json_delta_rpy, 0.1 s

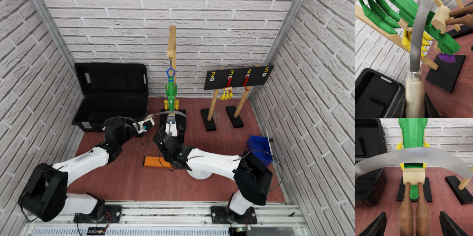R 337 -19 221, 95 2 -31, 2 -100 0, 73. L 382 105 233, 81 -56 -17, -48 -46 -75, 22. Camera -140 -39 904, 62 -1 -79, 0 -100 1

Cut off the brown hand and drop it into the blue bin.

{"left": {"position": {"x": 1.6, "y": -0.3, "z": -1.4}, "rotation": {"roll": 0.0, "pitch": 0.0, "yaw": 0.2}, "grip": 0.00}}
